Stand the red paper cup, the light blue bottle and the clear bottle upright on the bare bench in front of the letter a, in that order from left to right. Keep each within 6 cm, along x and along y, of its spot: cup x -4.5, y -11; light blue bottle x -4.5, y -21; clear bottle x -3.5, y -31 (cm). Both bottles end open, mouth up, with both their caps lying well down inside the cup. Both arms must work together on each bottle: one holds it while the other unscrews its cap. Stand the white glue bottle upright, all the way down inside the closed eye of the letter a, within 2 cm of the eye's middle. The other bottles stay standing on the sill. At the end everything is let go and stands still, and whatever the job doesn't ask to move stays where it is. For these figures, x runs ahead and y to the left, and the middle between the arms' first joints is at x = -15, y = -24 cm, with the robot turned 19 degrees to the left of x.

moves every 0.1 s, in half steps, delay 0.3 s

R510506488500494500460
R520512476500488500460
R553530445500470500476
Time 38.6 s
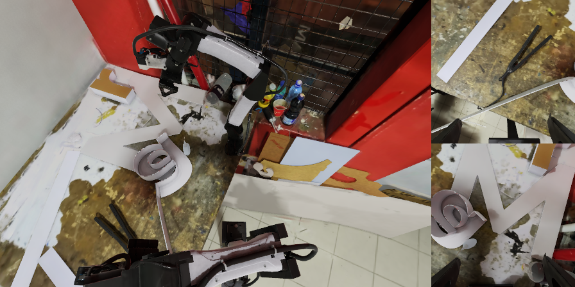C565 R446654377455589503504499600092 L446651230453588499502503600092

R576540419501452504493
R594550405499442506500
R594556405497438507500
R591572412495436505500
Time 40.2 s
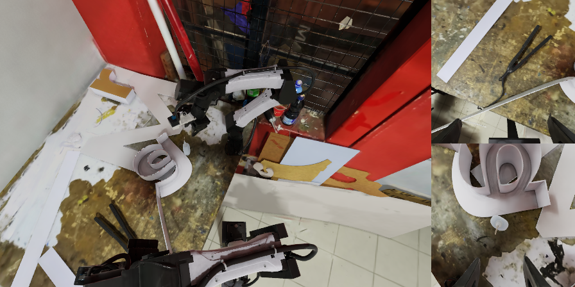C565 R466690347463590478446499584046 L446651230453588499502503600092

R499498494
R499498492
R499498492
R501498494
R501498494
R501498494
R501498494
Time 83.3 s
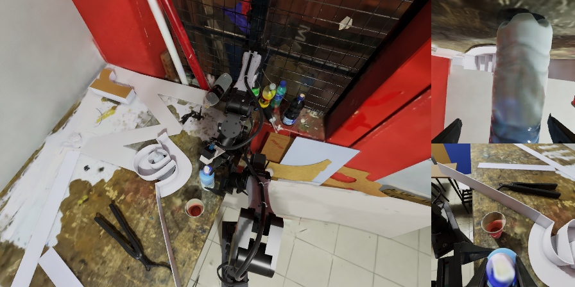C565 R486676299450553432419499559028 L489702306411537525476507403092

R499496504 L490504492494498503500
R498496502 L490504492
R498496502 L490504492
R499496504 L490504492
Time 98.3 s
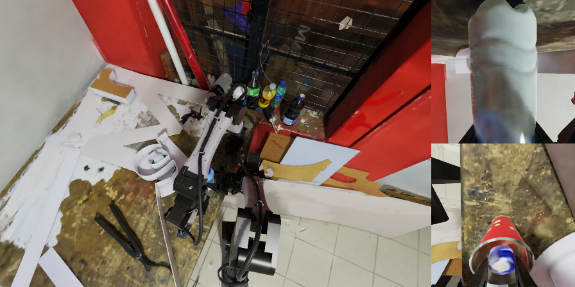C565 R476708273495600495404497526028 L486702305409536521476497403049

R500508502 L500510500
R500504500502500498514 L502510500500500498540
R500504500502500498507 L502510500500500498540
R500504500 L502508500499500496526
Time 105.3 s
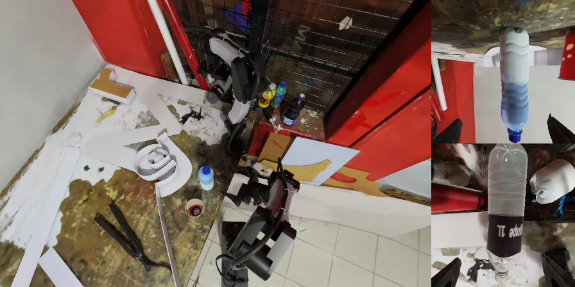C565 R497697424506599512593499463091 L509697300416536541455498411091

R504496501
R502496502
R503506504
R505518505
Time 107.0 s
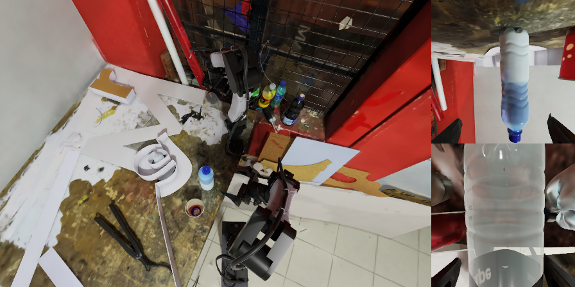C565 R500723429507599515591500458091 L509697300416536541455498411091

R502504500498498498461
R502504500498498498482
R502502500498498500486
R502504500498498500486
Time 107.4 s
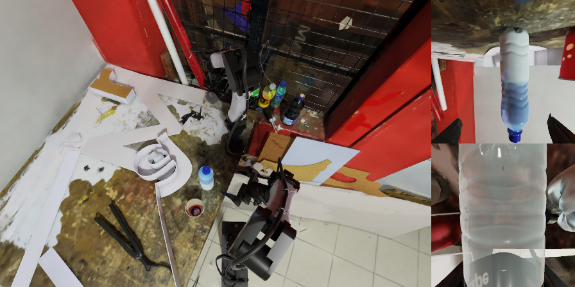C565 R500724429507599514591499458068 L509697300416536541455498411091

R502502500498498500486
R499490496 L501488504503496493469
R499478492 L503476507508492486469
R494448487 L505444513517486470485
R488420482 L503422514521480458500
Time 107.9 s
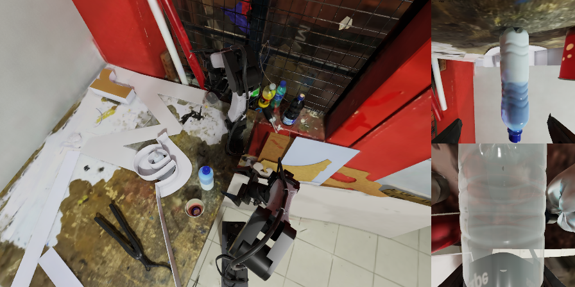C565 R500724428507599514591499458067 L509696300417537541455498411083

R478398480505498503490 L497398507528476444500
R466384484509498506490 L494388499529476440500
R453386456506490511490 L485394486527476436500
R443394425499486514490 L482404481522478435500
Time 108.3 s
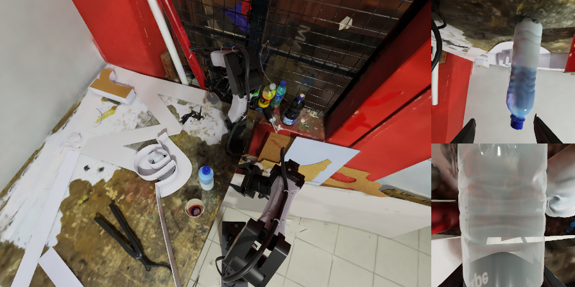C565 R501719423510599508591494459067 L511685304421546541462516409061

R434406396491480516490 L469444487506478432500
R426414386486480521490 L461478499492480426500
R423426370480478522490 L450502515486490423500
R423434358473480521490 L451510532491502420500
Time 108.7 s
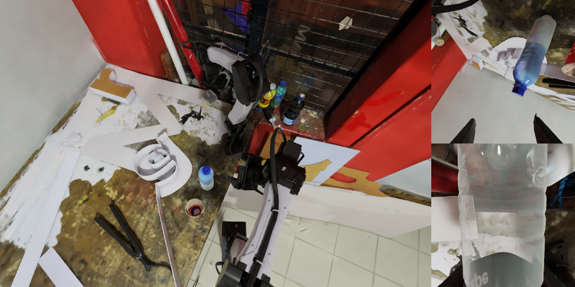C565 R496703412510599504594491468066 L508663303434563542486544411061

R425450349467480518490 L441494542508514425500
R428460343463482517490 L433476547523524429500
R435468335458482514490 L426454542538530444500
R438470331453482509490 L428440540549534458500
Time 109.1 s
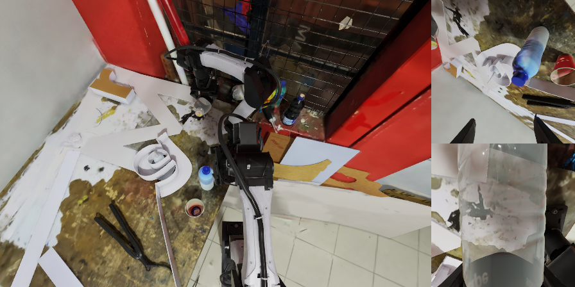C565 R485694390507599493599492488066 L493658304455583533518545413061

R445474335454484504490 L451450532544532472500
R446474343454486503490 L470460526537530481500
R456472374462490503490 L494482523524524485500
R467472398468494502490 L504494520514518489500
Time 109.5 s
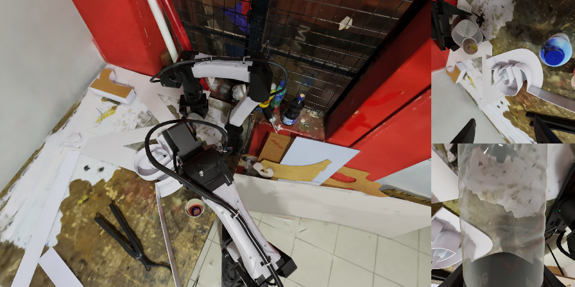C565 R475692365507597477600494507066 L476649307476583550529555422061

R478474435476500504490 L507502515506512491500
R484476460483502505490 L500504512503506493500
R490476478489502504490 L496506509503502493500
R490478481491500504490 L495508507501502492500
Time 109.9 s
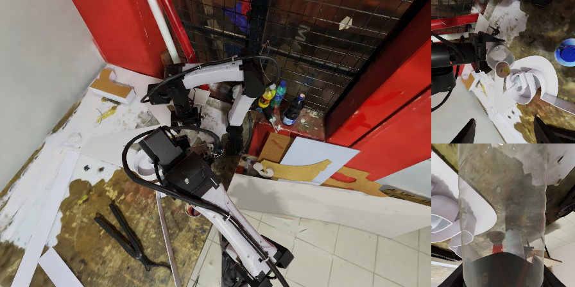C565 R470692346511592463599495516066 L474644309485578562525563426061

R490480481491500506490 L495508507501502492500
R491480483491500506490 L495510507501502492500
R493480483493500505490 L497510505501500492500
R493480483493500505490 L497510505501500492500
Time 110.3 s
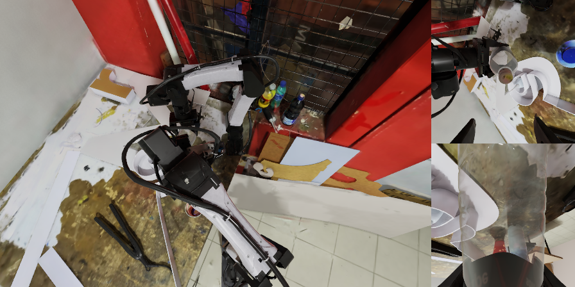C565 R469692345511591461599495515066 L474644309486577563523564427061

R493480485493500505490 L496512503501500492500
R491480485493500505490 L497510505501500492500
R491480485493500505490 L497512505501500492500
R491482485493500505490 L497510505501500492500
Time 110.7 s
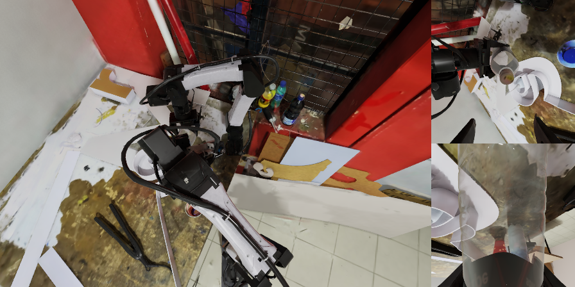C565 R469692344511591460599495515066 L474644310487577563523564427061

R491482485493500505490 L496512503501500492500
R491482485493500505490 L497512505501500492500
R491482485493500505490 L496512503499500492500
R491480485493500505490 L496512503499500492500
R494484487493500505490 L497512505501500492500
R496488491494500503490 L497512505501500492500
R499490492 L496512503499500492500
R499492494 L496512503499500492500
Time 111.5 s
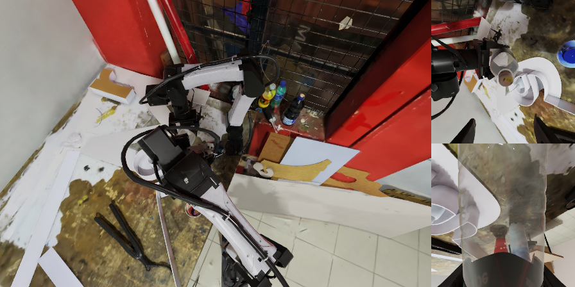C565 R468691343510591459599496515066 L474644310487577563523564427061

R497492494 L497510505501500492500
R497492494 L497512505501500492500
R497492494 L496512503499500492500
R497492494 L496512503499500492500
R497492494 L496512503499500492500
R499492496 L497512505501500492500
R500496498 L497512505501500492500
L496510503499500494500
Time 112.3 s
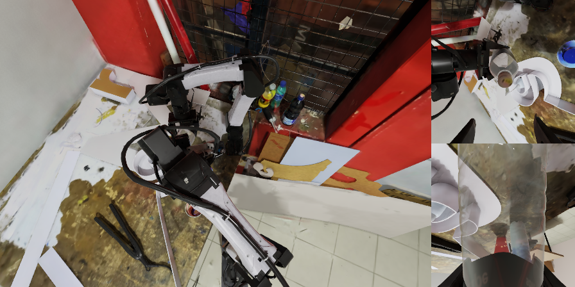C565 R468690343509590458599497515066 L474644310487577563523564427061

L496510503499500494500
L496510503499500494500
L496532521499500494500
L497552537499500494500
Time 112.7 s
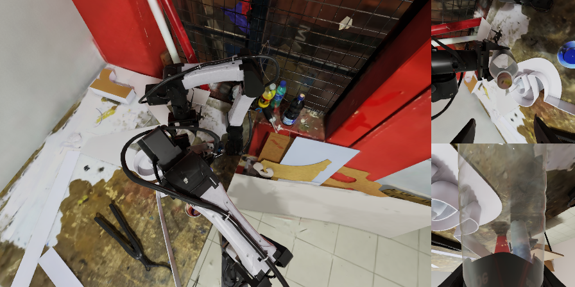C565 R468690342509590457599497515066 L474644310487576563523564427061

L499578547496500491500
L505586548494500489500
L506578542494498491500
L505572536494496491500
L504556520492494491500
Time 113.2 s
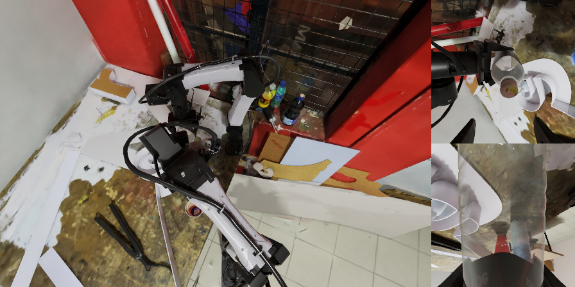C565 R468690342509590457599497515066 L472649316487575565521566428061

L503542507492494489500
L495526505492496491500
L489522508495498493500
L489518508495498493500
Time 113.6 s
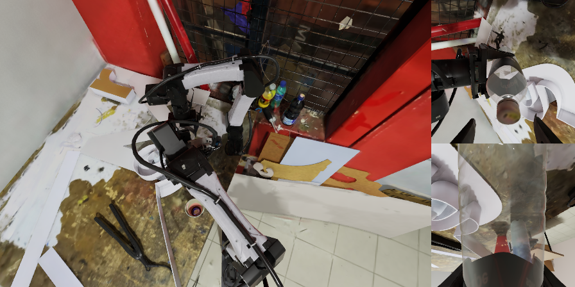C565 R468690342509590457599497515066 L473656321487575565522566428061

L495510505
L499504504
L501506504
L501506504
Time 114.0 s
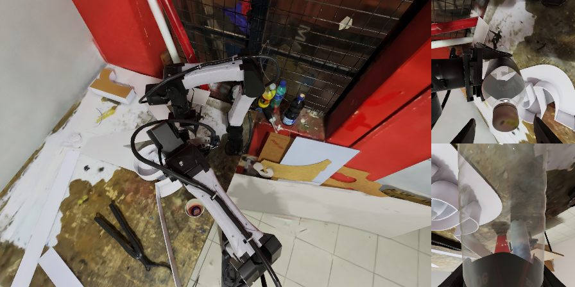C565 R468690342509590457599498515066 L472658322488577563523564427061

L500508502
L500508502
L500508502
L500508502
L500508502
L500508502
L501504504
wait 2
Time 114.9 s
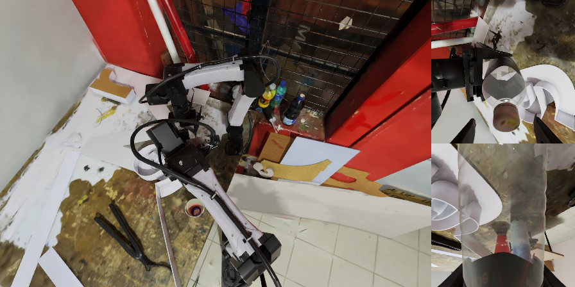C565 R468690342509590457599498515066 L472659322489577563523564427061

hold
hold
hold
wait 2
L500500500500500500460
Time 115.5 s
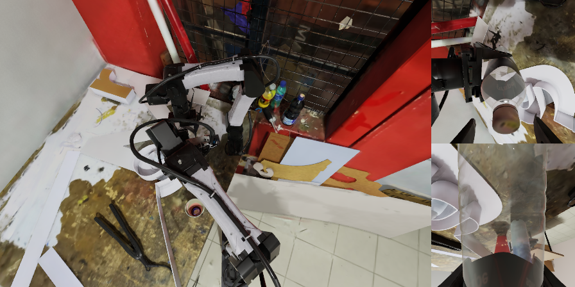C565 R468690342509590457599498515066 L472659322489577563524563426061

L500500500500500500460
L500500500500500500479
L500500500500500500491
L500500500500500500491
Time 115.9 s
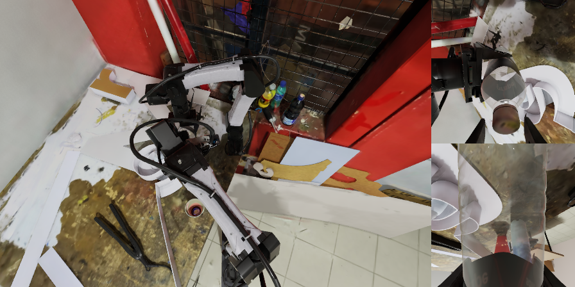C565 R468690342509590457599498515066 L472659322489577562525563426034

L500500500500500500491
L500500500505468473490
L500500500510434445490
L500500502512408424490
L500500502514394412490
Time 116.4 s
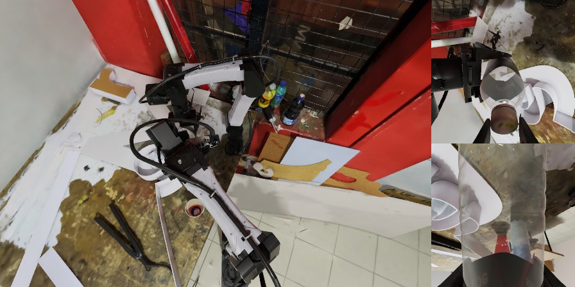C565 R468690342509590457599498515066 L472659322489577562526563427028

L498500500515386408490
L496500501515384406490
L496500501515382406490
L496500501515382406490
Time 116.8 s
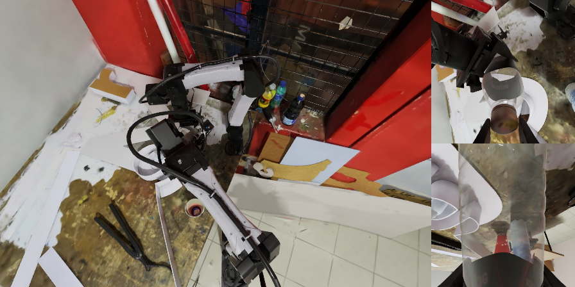C565 R468690342509590457599498515066 L471659323490578562572549451028

L496500501515382406490
L494498501515382406490
R501498496 L494500501515380406490
R501496494 L493500503515380406490
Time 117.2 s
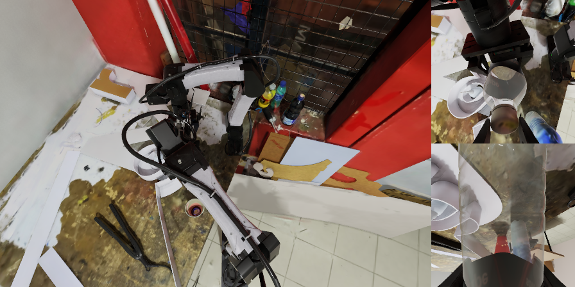C565 R468690343509590458599498515066 L470658323491579561600508504028

R501496492 L493504503515380404490
R501496492 L492504501515380406490
R501496492 L493500497510414433490
R501496492 L493494493505448460490
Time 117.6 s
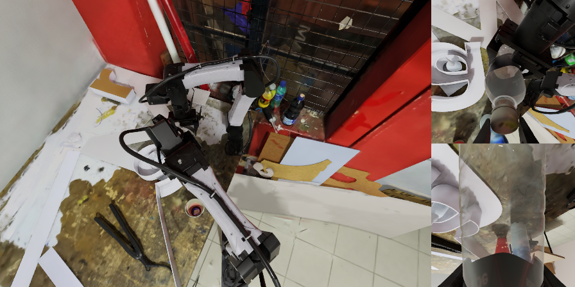C565 R468690344508591459599498515066 L470658322492579561574464556028

R501496492 L495482485503474481490
R501498494 L497472474501486492490
L498466468502494498490
L498462466
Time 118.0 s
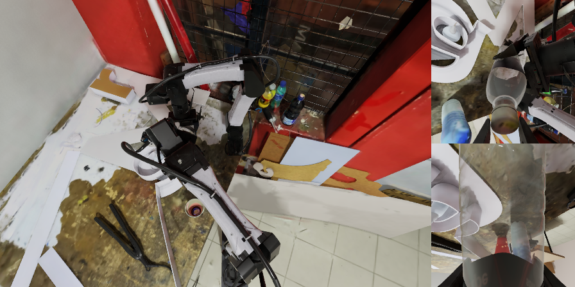C565 R468690343508590458599498515066 L470658321493579561531444577028

L497468452497494505490
L499478439491490506490
R504502501498498498490 L502514404475478507490
R510504498493498497490 L501542374461466509490
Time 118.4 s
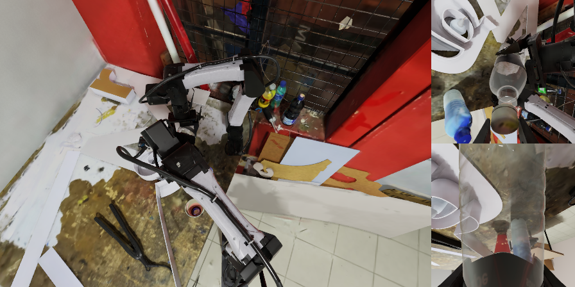C565 R468689342509589456599498515066 L470654316495580560524443579028

R524506489481496495490 L501566351451458509490
R539508481468494492490 L500582345444454506490
R553514478459494489490 L496584371449454501490
R556514473455494486490 L496582393455454498490
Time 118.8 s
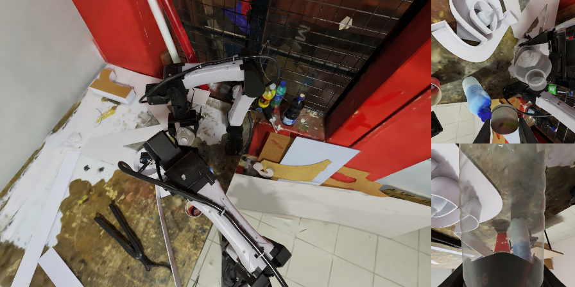C565 R468689341508589454599499516066 L474657302492587548515453587028

R558510471451492487490 L496582421464454492490
R555508469449492489490 L499584439471452487490
R553506468450492491490 L501582453477450486490
R551504468450492493490 L501582461479450486490
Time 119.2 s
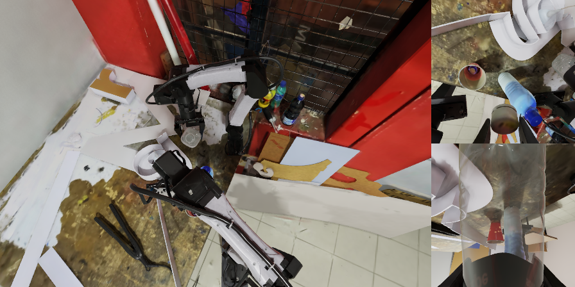C565 R475691338513578439598497518066 L476669284488596524494475597028

R551504468448494493490 L500582465481456487490
R549504468448494493490 L498586470484464489490
R538508475454496494490 L497588474487474494490
R527512481463498497490 L498588476489484498490
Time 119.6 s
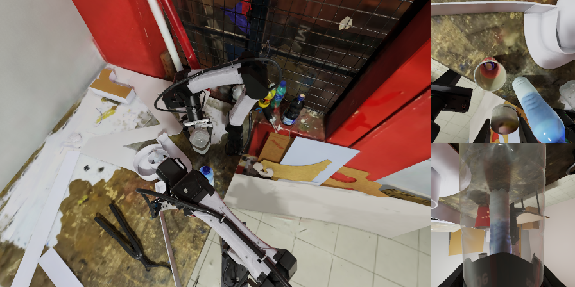C565 R484692333521561424597495523066 L478681279494599512471487595028

R514518489475500498490 L500572476490490500490
R509520492485502497490 L500556476490494500490
R506524497491502496490 L498534478490496502490
R506528497493504495490 L498522478493498503490
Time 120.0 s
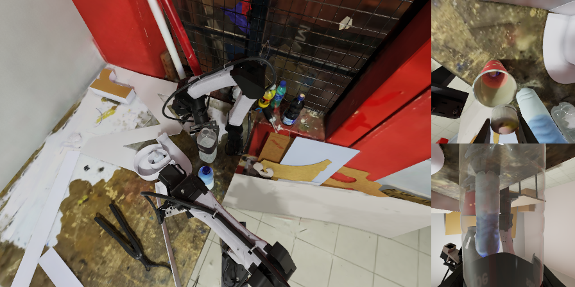C565 R490694329525544414596498527066 L478694278498600508459491591028

R508524499495504493490 L496516480493498503490
R508520499494504491490 L496514480493498503490
R508514499496504491490 L496514480493498503490
R506512499496504491490 L496514480493498503490
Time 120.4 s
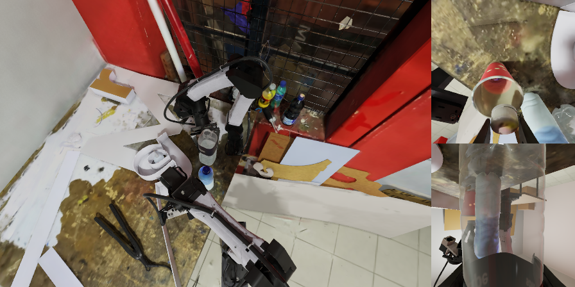C565 R490696328524542413596501527066 L478698277499600508458492590028

R508510501496502491490 L496514480493498503490
R508510501497502493490 L496514480493498503490
R508510501497502493490 L496514480493498503490
R508510501497502493490 L497508484493500503490
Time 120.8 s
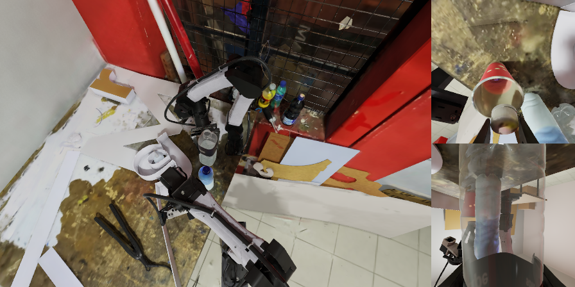C565 R490697328524542412596501527066 L478698277499600508458492590028

R508510501497502493490 L498502488
R508510501497502493490 L497500494
R508510501497502493490 L499500496
R508510501497502493490 L499500496
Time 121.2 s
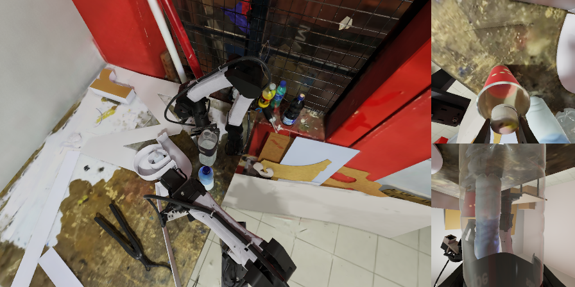C565 R490697328524541412596501527066 L478700276498600505457495590028

R508510501499500492490
R510510500
R510510500
R511510502
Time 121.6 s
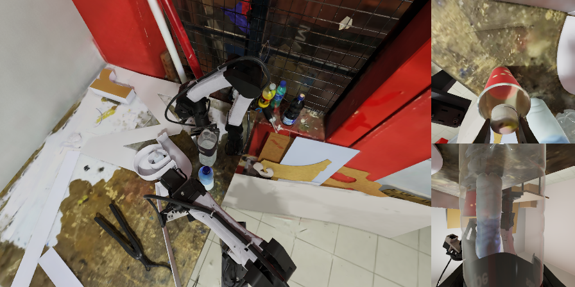C565 R490697328523540411597500525066 L477700275498600504457495590028

R511510502
R511510502
R511510502
R511510502
R511510502
R511510502
R511510502 L500506500
R511510502 L500512502
R511510502 L499524504
R511510502 L497532505
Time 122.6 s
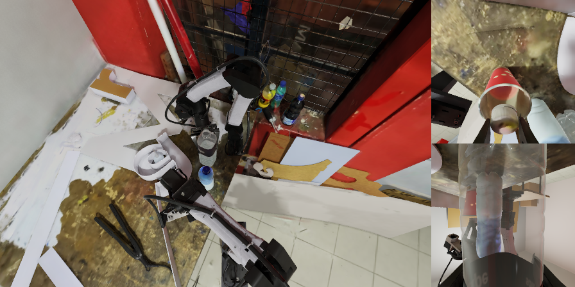C565 R490697327523539411597500525066 L477700275497600504457495590028

R511510502 L498536502
R511510502 L500536502
R511510502 L502530502
R511510502 L502526500
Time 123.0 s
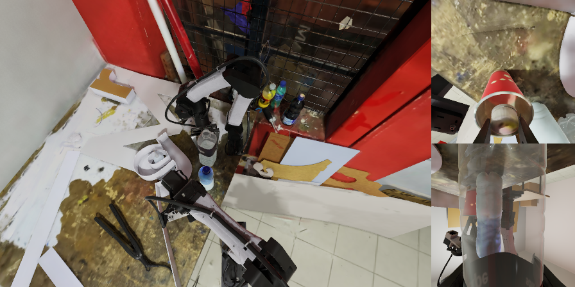C565 R490697327523539411597500525066 L477704275496600505457494590028

R511510502 L502516502
R511510502 L500510502
R511510502503498495526 L500508502500500498514
R511510502503498495526 L500506502500500498506
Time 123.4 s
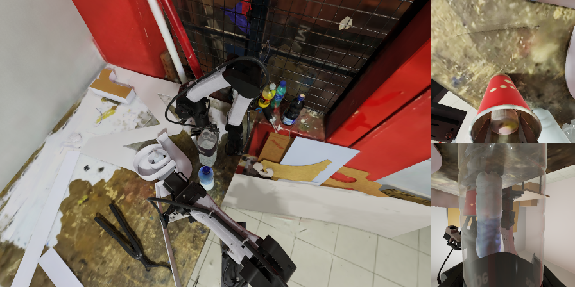C565 R490697327523539411597500525066 L477708275496600505457494590028

R509508502503498495516 L500506502
R505506503 L500506502
R502506502 L500504502
R502504502 L500504502
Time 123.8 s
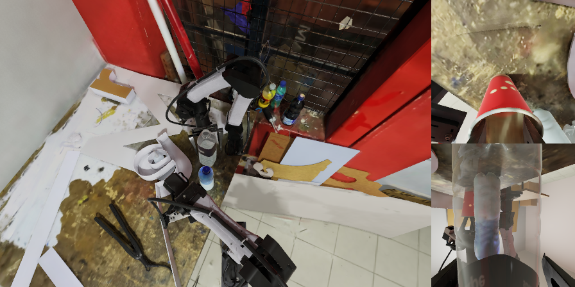C565 R491698327523538411597499525090 L477708275496600505457494590035

R504504501 L500504502
R497502519510502500500 L500494502
R490502536518506501500 L500484502
R487498549525506503500 L498458502
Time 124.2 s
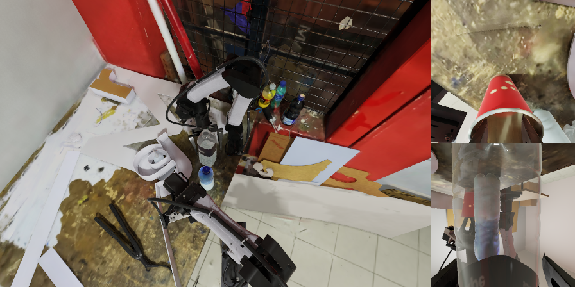C565 R491698327524539411597499525091 L477708275496600505457494590034

R482494554528506509500 L493432507
R480494555530506511500 L488416510505500505500
R482494556532506508500 L491416506505500505500
R482494556532506506500 L497418494505500505500
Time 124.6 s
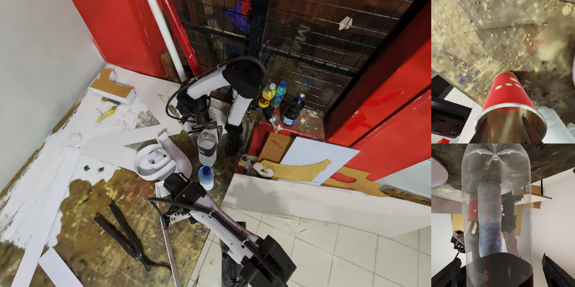C565 R489698332520544412598496520091 L478706274498600503457497590034

R482492558533508504500 L500418488505500505500
R490494543525504502500 L500434490507500507500
R497494525516502499500 L497450494507500507500
R499494514510502498500 L496468499505502505500
